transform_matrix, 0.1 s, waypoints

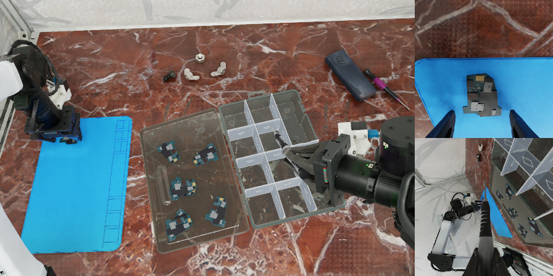R 239 -117 198, 49 75 -44, -43 -23 -87, 14. L 378 377 18, -1 -1 -100, 4 -100 1, 59. Camera 5 -9 726, 46 6 -89, 1 -100 -6
right matrix: 0.757 -0.428 0.494 0.239 -0.620 -0.231 0.750 -0.117 -0.207 -0.874 -0.440 0.198; gripper: 0.014
left matrix: 0.999 0.041 -0.010 0.378 0.041 -0.999 -0.010 0.377 -0.011 0.010 -1.000 0.018; gripper: 0.059

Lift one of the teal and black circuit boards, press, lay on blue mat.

right matrix: 0.752 -0.433 0.497 0.240 -0.626 -0.231 0.745 -0.118 -0.208 -0.871 -0.445 0.198; gripper: 0.000
left matrix: 1.000 0.024 -0.001 0.377 0.024 -1.000 -0.009 0.376 -0.001 0.009 -1.000 0.030; gripper: 0.060
